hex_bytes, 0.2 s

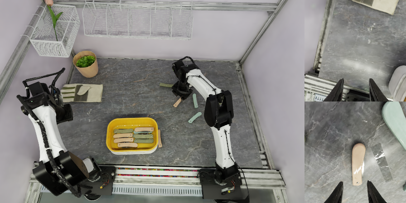R 180 882 515, 0 100 0, 74 0 -68, 39. L -377 744 319, -7 97 23, 96 0 29, 40. Camera 936, 2 88 48, 100 -2 0

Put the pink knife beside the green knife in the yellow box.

7FA80486F80080080095380080080080080080093E
